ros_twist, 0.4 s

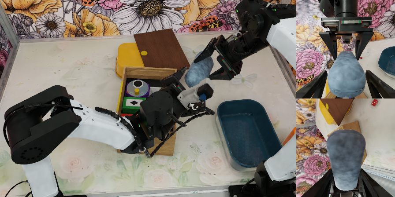R 297 -149 250, 15 65 -74, -46 -62 -64, 61. L 257 -110 241, 79 -61 3, -45 -62 -64, 84. Camera -240 47 813, 61 -4 -79, -6 -100 0

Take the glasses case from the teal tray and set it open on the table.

right_twist: {linear: {x: 0.000, y: 0.000, z: 0.000}, angular: {x: 0.00, y: 0.00, z: 0.00}}
right_gripper: {position: 0.020}
left_twist: {linear: {x: 0.005, y: -0.005, z: 0.000}, angular: {x: 0.00, y: 0.00, z: 0.00}}
left_gripper: {position: 0.085}
